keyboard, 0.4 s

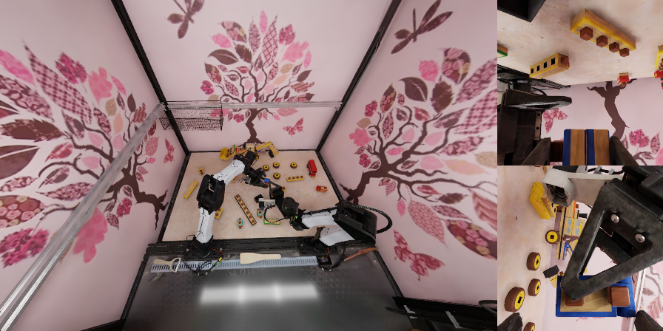R 135 717 429, -39 11 92, -14 -99 6, 85. L 107 719 460, 77 60 -23, 32 -4 95, 42. Camera 871, 0 77 64, 100 0 0

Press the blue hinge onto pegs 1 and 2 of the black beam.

R> w1 L> d1 f1 s2 x42
